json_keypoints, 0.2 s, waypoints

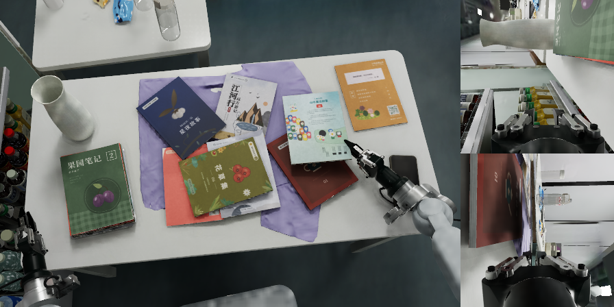R 533 -412 58, 87 47 -14, 13 7 99, 8. L 498 463 107, 96 20 -19, -19 -4 -98, 30. Camera 185 -4 1133, 33 -7 -94, -20 -98 0
{"right": {"points": [428.4, -468.9, 75.5, 531.1, -413.3, 44.2, 534.7, -411.4, 72.1]}, "left": {"points": [382.6, 438.9, 130.5, 493.1, 462.6, 83.0, 502.5, 464.3, 131.8]}}

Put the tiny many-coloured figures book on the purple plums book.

{"right": {"points": [429.2, -411.7, 115.3, 531.7, -352.7, 92.7, 533.5, -351.6, 112.6]}, "left": {"points": [382.7, 439.1, 130.5, 493.1, 462.6, 82.7, 502.6, 464.5, 132.2]}}
